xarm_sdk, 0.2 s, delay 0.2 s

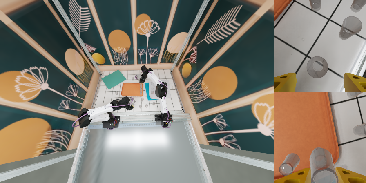R 451 -62 134, 19 36 -91, 96 -25 10, 25. L 139 59 104, 30 -53 -79, -87 -50 1, 51. Camera -167 -11 946, 49 0 -87, -3 -100 -2
right.set_servo_cartesian([451.2, -61.8, 134.3, 173.5, -23.1, 78.0])
right.set_gripper_position(227)
left.set_servo_cartesian([138.8, 59.4, 103.9, 179.3, -37.5, -59.9])
left.set_gripper_position(468)

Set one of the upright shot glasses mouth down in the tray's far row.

right.set_servo_cartesian([450.9, -61.6, 134.0, 173.5, -23.0, 78.1])
right.set_gripper_position(97)
left.set_servo_cartesian([138.9, 62.2, 101.0, 179.7, -36.2, -59.6])
left.set_gripper_position(475)
